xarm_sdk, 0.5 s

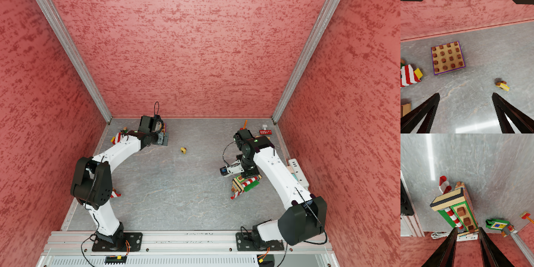R 247 -248 168, 12 -9 -99, 97 22 10, 37. L 473 177 135, 64 -10 -76, -18 -98 -2, 92. Camera -122 -36 893, 63 -1 -77, -1 -100 1
right.set_servo_cartesian([246.7, -248.2, 168.5, 174.4, 6.5, 102.3])
right.set_gripper_position(339)
left.set_servo_cartesian([472.9, 176.9, 134.8, -178.2, -40.6, -11.3])
left.set_gripper_position(846)

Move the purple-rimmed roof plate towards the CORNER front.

right.set_servo_cartesian([248.6, -246.5, 184.9, 169.1, 1.6, 88.2])
right.set_gripper_position(337)
left.set_servo_cartesian([524.2, 212.3, 113.1, -178.9, -43.8, -2.1])
left.set_gripper_position(849)
